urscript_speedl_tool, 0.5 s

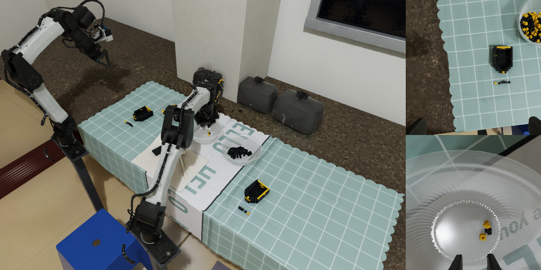R 13 859 967, -1 97 24, 93 -8 35, 22. L -443 611 1126, 33 89 31, 71 -2 -70, 94. Camera 921, 0 69 73, 100 0 0

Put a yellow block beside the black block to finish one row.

speedl(in_tool([-0.004, 0.003, 0.012, -0.01, -0.02, 0.02]), a=5) # right
rq_move(194) # right
speedl(in_tool([0.000, 0.000, 0.000, 0.00, 0.00, 0.00]), a=5) # left
rq_move(0) # left
